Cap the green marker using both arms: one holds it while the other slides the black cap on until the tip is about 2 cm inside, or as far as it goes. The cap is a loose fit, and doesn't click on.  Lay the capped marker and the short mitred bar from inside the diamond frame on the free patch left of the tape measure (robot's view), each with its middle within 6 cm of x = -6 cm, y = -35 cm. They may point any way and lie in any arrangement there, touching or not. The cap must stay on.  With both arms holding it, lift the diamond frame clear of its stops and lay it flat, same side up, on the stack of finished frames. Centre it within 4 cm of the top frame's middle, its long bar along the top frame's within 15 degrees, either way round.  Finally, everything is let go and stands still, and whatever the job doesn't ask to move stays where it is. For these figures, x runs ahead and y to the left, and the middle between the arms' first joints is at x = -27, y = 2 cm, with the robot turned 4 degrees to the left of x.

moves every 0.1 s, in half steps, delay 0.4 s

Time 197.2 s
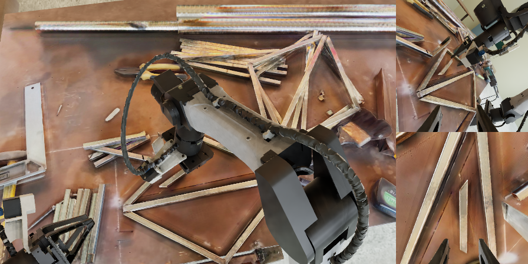C562 R492660312487599491438500579037 L451639277570519569554422467042

R497516497 L503488497
R497516497 L503486497504504499500
R499514498 L503486497
R498506500 L502486499
L503488497
L503486497
L502486499
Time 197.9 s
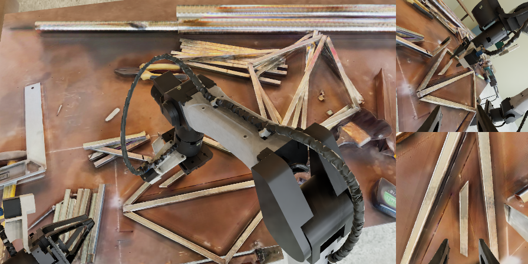C562 R492662312488599489439501579037 L451639277570519569554422467042

R491514496 L503488497
R485526492 L503488497
R485526492 L502488499
R494532490 L502488499
R504536491 L503488497
R508536492 L500488498
R508534492 L502486499
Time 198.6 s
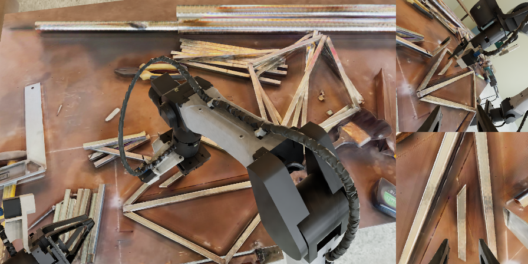C562 R490663312487599489438501579037 L451639277570519569554422467042

R508532494 L503488497
R508528492 L503488497
R508528492 L502488499
R508528492 L503488497
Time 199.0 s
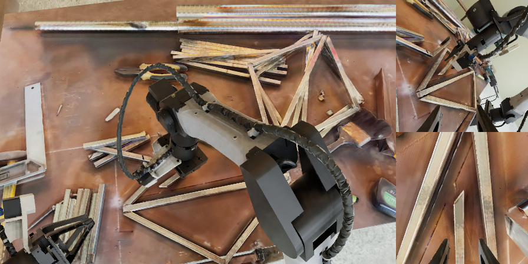C562 R489667312487599489438500579037 L451639277570519569554422467042

R508528492 L502488499
R509526490 L500488498
R509522490 L503488497
R509518490 L502488499
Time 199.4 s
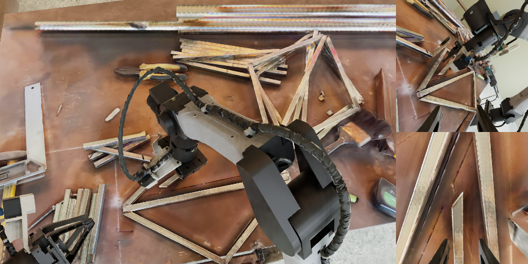C562 R489669312487599490438500579037 L451639277570519569554422467042

R511516488 L503488497
R511514488 L503488497
R511514488 L500488498
R511514488 L503488497
